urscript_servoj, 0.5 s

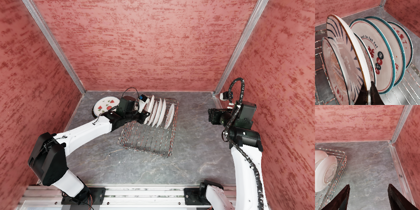R joints -16 61 65 -37 -13 -7, 326 -354 295, 85 -1 -53, -1 -100 0, 59. L joints -34 98 73 -11 13 -5, 387 -8 179, 51 -63 -59, -66 -72 20, 8. Camera -53 -61 799, 63 -1 -77, 0 -100 1
servoj([-0.2744, 1.0561, 1.1382, -0.6534, -0.2338, -0.1240]) # right
rq_move(94) # right
servoj([-0.5983, 1.7143, 1.2717, -0.1922, 0.2328, -0.0857]) # left
rq_move(232) # left

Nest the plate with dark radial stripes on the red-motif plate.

rq_move(91) # right
servoj([-0.6506, 1.5296, 1.4602, -0.2151, 0.2292, -0.0622]) # left
rq_move(255) # left
